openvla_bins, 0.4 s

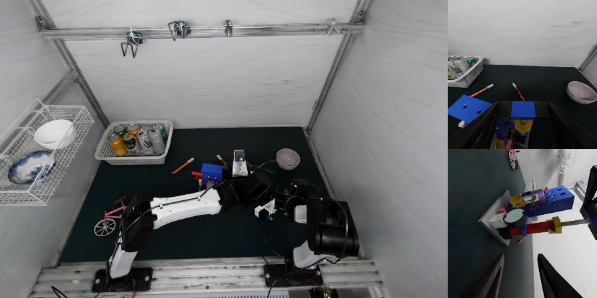R 130 185 876, -88 -18 45, -7 -87 -48, 51. L 48 63 797, -7 -55 83, 100 -5 5, 71. Camera 879, -1 -65 -76

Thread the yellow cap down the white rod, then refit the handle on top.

128 128 128 128 128 128 149 126 150 150 117 121 141 175
